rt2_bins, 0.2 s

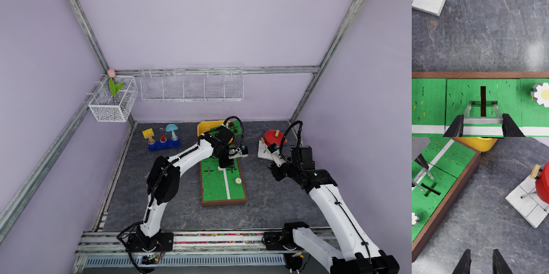R 275 -244 191, 62 28 -74, 51 -86 10, 20. L 330 -79 120, 6 -52 -85, -100 -6 -3, 38. Camera -118 54 877, 64 0 -77, -1 -100 -1

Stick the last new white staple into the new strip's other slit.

0 131 123 131 130 136 117 201 129 127 129 127 127 128 164
